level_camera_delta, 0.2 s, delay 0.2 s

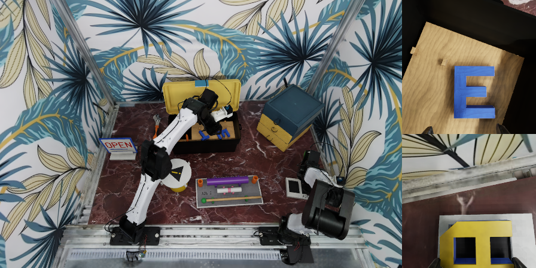R 501 937 337, 61 79 0, -14 12 -98, 55. L 57 824 585, 44 88 18, 39 -1 -92, 48. Camera 974, -2 83 56, 100 2 0

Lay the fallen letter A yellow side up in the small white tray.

R498507502502501501493 L500500500500500500499
